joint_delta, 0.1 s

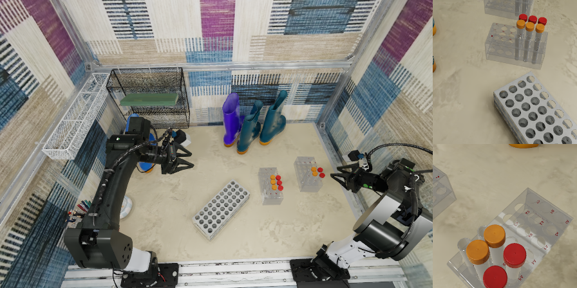R joints -48 89 66 -58 -57 -81, 303 -421 178, 66 51 -55, 62 -79 1, 44. L joints -4 85 91 -73 56 62, 295 148 312, 16 -84 -52, -98 -20 2, 44. Camera -107 58 887, 63 -1 -78, -3 -100 -1

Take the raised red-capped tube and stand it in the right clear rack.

R493486543424488489501 L500500500500500500501
